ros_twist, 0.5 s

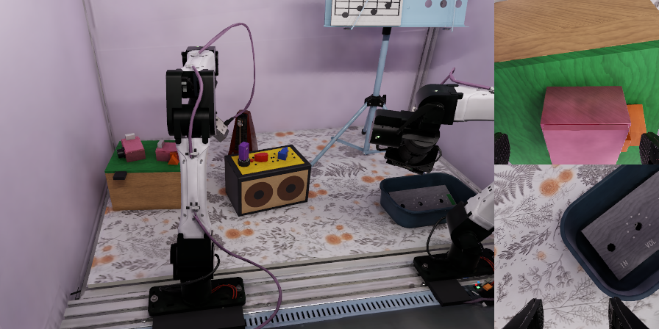R 168 -210 203, 61 -26 -75, -54 -83 -15, 34. L 398 304 185, 9 32 -94, -96 26 -1, 71. Camera -568 289 688, 84 -13 -52, -15 -99 1

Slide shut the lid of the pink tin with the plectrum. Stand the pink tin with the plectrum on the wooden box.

right_twist: {linear: {x: 0.000, y: 0.000, z: 0.000}, angular: {x: 0.00, y: 0.00, z: 0.00}}
right_gripper: {position: 0.034}
left_twist: {linear: {x: -0.102, y: 0.023, z: 0.115}, angular: {x: 0.01, y: -0.26, z: 0.00}}
left_gripper: {position: 0.072}
